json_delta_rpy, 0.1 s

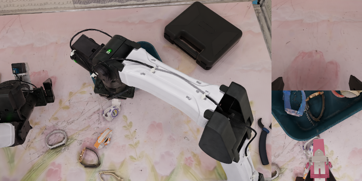R 288 23 157, 19 3 -98, -19 -98 -6, 14. L 380 304 61, 86 2 -52, 3 -100 1, 89. Camera -20 -24 813, 42 -1 -91, -6 -100 -2

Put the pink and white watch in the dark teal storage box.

{"right": {"position": {"x": 23.7, "y": -0.1, "z": -3.6}, "rotation": {"roll": 0.1, "pitch": -0.6, "yaw": 5.8}, "grip": 0.11}}
